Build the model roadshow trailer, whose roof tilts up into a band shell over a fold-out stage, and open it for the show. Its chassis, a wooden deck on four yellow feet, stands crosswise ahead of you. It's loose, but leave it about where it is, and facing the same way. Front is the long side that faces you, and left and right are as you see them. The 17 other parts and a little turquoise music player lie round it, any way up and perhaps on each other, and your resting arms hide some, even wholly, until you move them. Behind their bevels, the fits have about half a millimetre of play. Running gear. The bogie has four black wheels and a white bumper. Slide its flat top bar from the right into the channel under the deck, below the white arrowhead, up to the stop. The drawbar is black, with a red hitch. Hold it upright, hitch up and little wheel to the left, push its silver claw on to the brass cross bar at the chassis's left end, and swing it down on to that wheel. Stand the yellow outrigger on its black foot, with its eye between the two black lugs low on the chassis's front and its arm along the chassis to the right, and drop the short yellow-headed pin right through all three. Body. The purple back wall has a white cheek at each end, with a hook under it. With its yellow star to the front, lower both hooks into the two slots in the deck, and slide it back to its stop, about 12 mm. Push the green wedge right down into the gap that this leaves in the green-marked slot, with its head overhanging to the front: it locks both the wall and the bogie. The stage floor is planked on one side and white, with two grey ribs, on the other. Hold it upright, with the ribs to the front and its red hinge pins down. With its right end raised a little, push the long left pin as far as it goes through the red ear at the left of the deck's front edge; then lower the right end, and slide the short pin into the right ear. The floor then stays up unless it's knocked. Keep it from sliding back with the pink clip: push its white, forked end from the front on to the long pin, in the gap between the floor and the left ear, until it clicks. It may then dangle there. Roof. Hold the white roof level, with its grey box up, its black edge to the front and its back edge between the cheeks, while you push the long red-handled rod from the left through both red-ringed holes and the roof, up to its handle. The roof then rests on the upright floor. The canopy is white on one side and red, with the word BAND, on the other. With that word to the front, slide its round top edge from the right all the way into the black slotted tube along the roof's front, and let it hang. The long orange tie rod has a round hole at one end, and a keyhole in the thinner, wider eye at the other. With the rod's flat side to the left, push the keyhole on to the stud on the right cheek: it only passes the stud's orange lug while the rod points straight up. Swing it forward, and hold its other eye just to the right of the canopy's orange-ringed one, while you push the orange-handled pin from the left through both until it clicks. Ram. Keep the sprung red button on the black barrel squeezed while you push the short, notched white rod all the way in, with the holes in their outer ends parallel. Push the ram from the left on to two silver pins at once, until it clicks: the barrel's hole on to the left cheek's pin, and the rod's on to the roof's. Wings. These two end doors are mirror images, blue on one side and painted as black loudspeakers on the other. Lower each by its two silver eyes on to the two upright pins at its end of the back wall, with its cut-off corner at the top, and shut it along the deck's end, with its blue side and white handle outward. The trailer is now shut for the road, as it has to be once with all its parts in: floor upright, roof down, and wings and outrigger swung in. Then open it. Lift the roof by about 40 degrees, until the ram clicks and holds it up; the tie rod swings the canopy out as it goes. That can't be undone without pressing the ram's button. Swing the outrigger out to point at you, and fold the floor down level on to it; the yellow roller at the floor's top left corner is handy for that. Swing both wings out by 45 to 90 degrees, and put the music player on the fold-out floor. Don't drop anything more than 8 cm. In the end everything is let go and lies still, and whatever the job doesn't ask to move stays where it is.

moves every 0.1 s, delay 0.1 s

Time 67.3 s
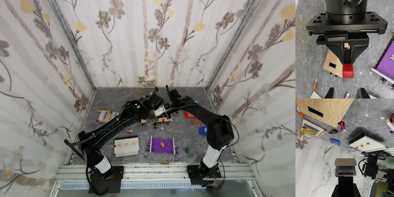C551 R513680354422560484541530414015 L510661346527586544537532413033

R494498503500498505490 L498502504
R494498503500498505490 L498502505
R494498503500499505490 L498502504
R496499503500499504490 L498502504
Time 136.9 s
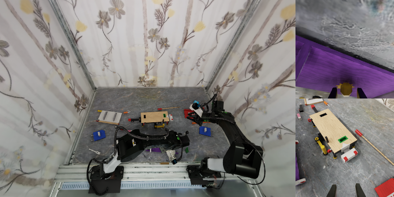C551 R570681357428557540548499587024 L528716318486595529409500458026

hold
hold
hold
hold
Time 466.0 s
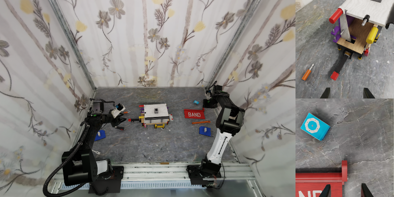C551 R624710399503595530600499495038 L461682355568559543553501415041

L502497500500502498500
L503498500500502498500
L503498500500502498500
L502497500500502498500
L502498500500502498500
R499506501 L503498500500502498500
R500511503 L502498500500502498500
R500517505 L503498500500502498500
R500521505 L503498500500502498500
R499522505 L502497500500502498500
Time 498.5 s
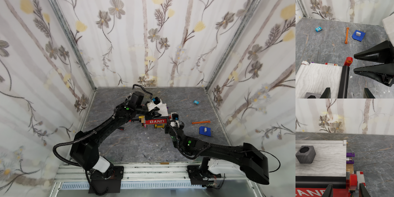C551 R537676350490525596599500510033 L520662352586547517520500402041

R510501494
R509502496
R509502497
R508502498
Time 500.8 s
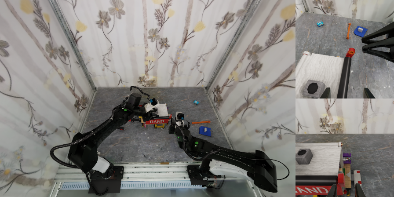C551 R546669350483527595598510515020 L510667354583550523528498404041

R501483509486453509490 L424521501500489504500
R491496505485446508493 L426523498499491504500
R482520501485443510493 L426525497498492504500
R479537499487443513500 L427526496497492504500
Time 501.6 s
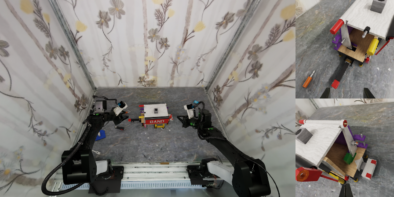C551 R550687355430544556572540557000 L460681358566558547557502418041

R479475500513489505500 L503504489498506498500
R488480502510493503500 L505503491498505497500
R493486501507495502500 L504503493497503497500
R494488501506495502500 L504503494497503497500
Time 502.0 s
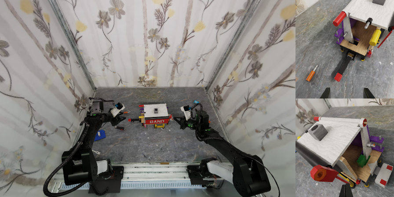C551 R546684355426539555568538563000 L460681357567558545554503416041

R494488501506495502500 L503503494497502497500
R494489501506495502500 L503503494497502497500
R494489500505495502500 L503503494497502497500
R494490500505495502500 L503503494497502497500
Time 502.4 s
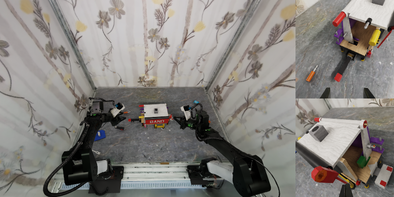C551 R546684355426538556567537564000 L460681357567558545554503416041

R494490500505495502500 L503503494497502497500
R494490500505495502500 L503503494497502497500
R494491500505495502500 L503503494497502497500
R494491500504495502500 L503503495497502498500
R495491500504495502500 L502502497498501499500
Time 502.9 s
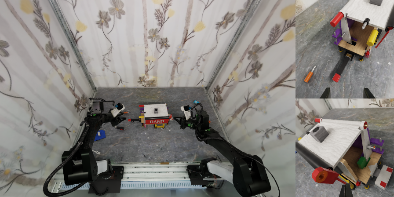C551 R546683356426538556567537564000 L461681356569558544553502415042

R495492500504495502500 L501501498
R495492500504495502500
R495492500504495501500
R495492500504496501500
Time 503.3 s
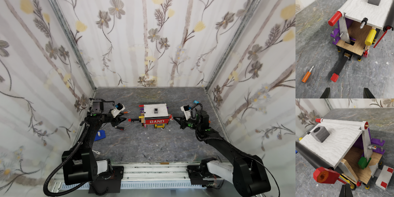C551 R546683355426537555567537564000 L461681355569558543552500415042

R495492500504496501500
R495492500504496501500
R495492500504496501500
R495492500504496501500
R496492500504496501500
R496493501504497501500
R498494502503498501500
R498495502
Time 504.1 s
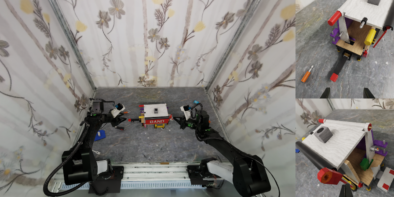C551 R545682355424536555565536567000 L461681355569558543552500415042

R499496501
R499497502
R499497502
R499497502
R499497502
R499497502
R499497502
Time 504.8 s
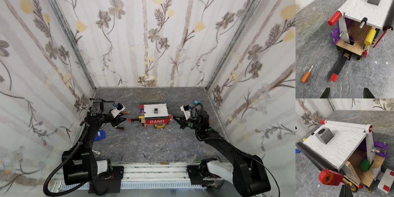C551 R545682355424535554565536567000 L461681355569558543552500415042

R499497502
R500497502
R500498501
hold
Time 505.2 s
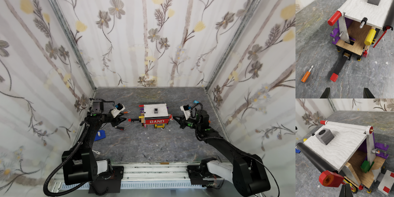C551 R545682355423535554564536568000 L461681355569558543552500415042

hold
R499499500
R498499500
R495499500
R493499500
R495499502
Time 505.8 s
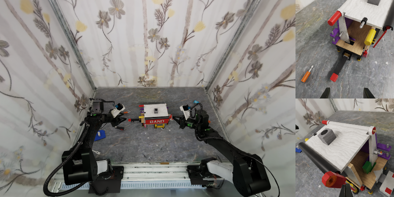C551 R543681355422534553562535570000 L461681355569558543552500415042

R497500503
R498500504499504500500
R497500503499503500500
R497501503499503500500
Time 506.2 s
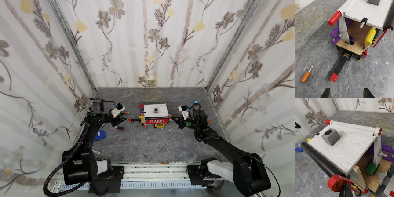C551 R541681354422534552562534570000 L461681355569558543552500415042

R498501503498503500500
R498501503498503500500
R499500503498503501500
R500501503498503501500
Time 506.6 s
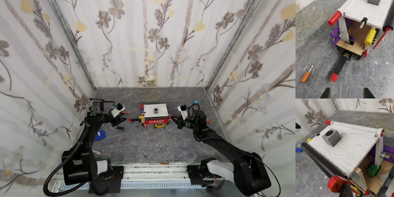C551 R540681355422534553562534570000 L461681355569558543552500415042

R501501502498503501500
R501501502499503500500
R501501502499503500500
R501501502
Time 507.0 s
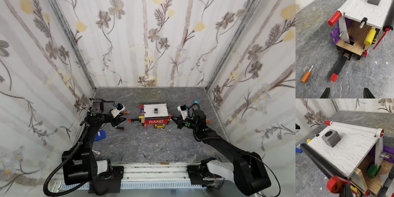C551 R540681355423534553563534570000 L461681355569558543552500415042

hold
hold
R504500501
R507500501
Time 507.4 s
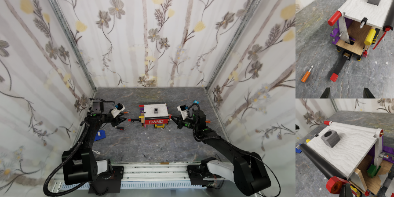C551 R540681355423534554563534569000 L461681355569558543552500415042

R507500501
R508500500500500500500
R510500499
R508500498
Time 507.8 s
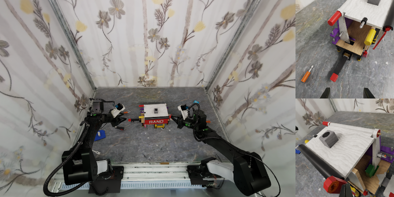C551 R542681356424534555564535568000 L461681355569558543552500415042

R504501497
R502501496
R502501496
R502501496
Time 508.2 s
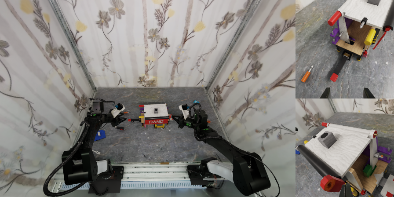C551 R542681356423534555564535569000 L461681355569558543552500415042

R502502497
R502502497
R502502497
R502502497
R502502497
R502501497
R502501497
R501501498
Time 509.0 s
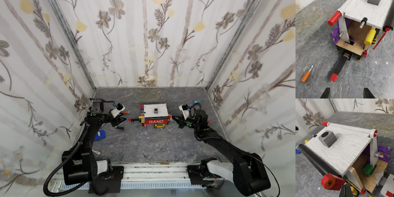C551 R542681356423534554564534569000 L461681355569558543552500415042

R501502499
R501502499
R501502499
R500502499
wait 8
R513505503495511499514 L488512519497506507500
R525509506489522498509 L475523538494512513500
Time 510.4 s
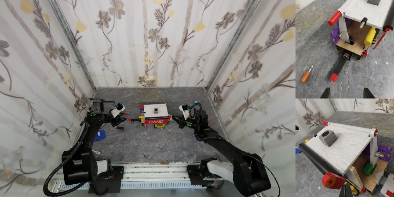C551 R543681355423534554564534569002 L461682355569558542552500414042

R537513509484534498508 L465534556493518520500
R545520511480541498500 L460541558494522525500
R550526512477545498505 L464546551494524527500
R553529512476547498500 L467551546493525528500
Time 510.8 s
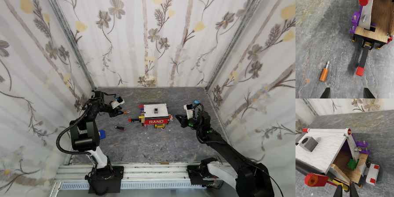C551 R552681358441542569580539545012 L452691376565571527538501407042

R554526511477548498505 L479555531492521524500
R555518512479548497500 L490557518491516519500
R556516513480549497505 L501544502492511513500
R558518511480549497500 L504530498495507509500
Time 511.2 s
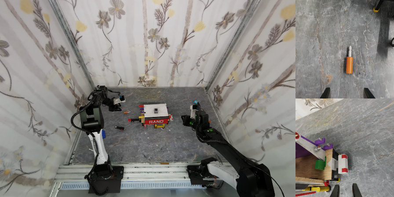C551 R565688361474560576591541499018 L446707390554583513520502402042

R558521507480549496500 L501515497498504506500
R559521504480549496500 L498509498499502504500
R560520503481550495506 L497508498498501504500
R561520502481550495506 L497508497497501504500
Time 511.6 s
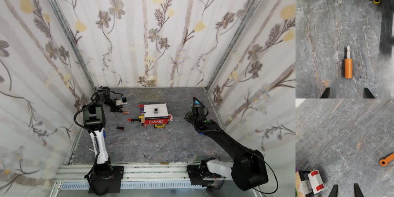C551 R579694365507575566582534453022 L447711390551585510516502401042

R560521499481549494507 L497508496497501503500
R560521497481548494500 L498508496497501503500
R560524494481548494507 L498507496497501503500
R560526493480547493505 L498507496497501503500
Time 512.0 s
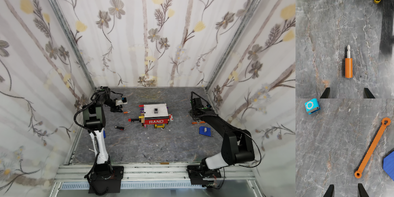C551 R595700370533585540552519417031 L447711390551585510516502401042

R554530490483539493507 L498507496497501503500
R548532488485531493505 L498507496497501503500
R534525485490519494500 L498508496497501503500
R523517489494511494500 L498507496497501502500
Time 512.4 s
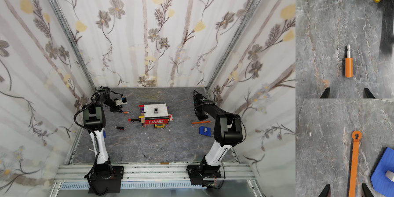C551 R611711370545589510517502401039 L446711390550586510516502401042

R513507492497506494500 L499506497
R509504494497504494500 L500506498
R508504493496503495500 L500505498
R508505493496503495500 L500504499
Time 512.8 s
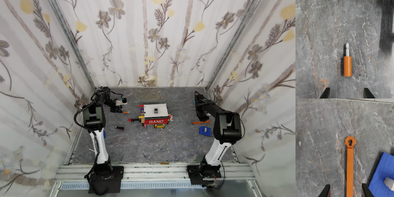C551 R612712370545589509514503401039 L446712389550586509516501401042

R507505493496503495500 L500504499
R507505493496503495500 L500504499
R507505493496502495500 L500504499
R507505493496502495500 L500504499
R507505493496502495500 L500504499
R507505493496502495500 L500503499
R508505493496502495500
R507505493496502495500
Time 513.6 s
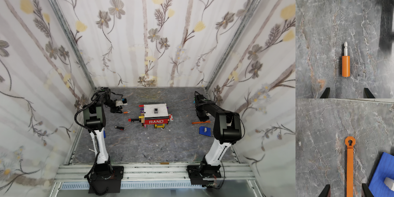C551 R612712370546589509514503401039 L446713389549587507515499401042

R506504493496502496500 L500498501
R506504494497502496500 L500498501
R505504494497502496500 L500498501
R505504494497502497500
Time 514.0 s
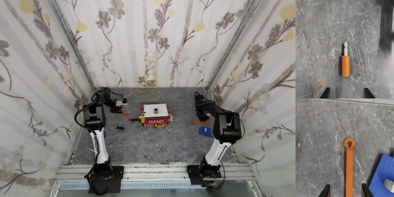C551 R613712370547588508514502401039 L446713389549587507515499401042

R505504494497502497500
R505504494497502497500
R505504494497502497500
R505504494497502497500
R505504494497502497500
R504504494497502497500
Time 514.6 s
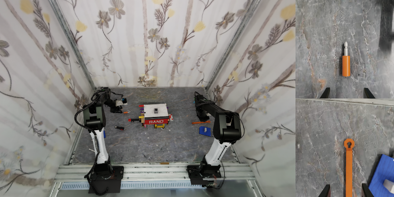C551 R613712370548588508513502401039 L446713389549587507515500401042

R503503495497501498500
R502501496
R501500497
R501500497
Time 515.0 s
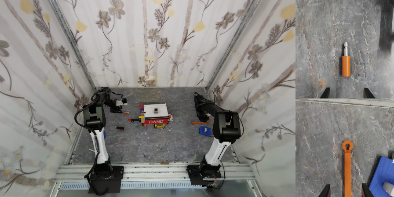C551 R614713370549587506512500401039 L446713389549587507515500401042

R501500497
R503505497
R506510498
R508515498
R509517499
R508515501
R506510502
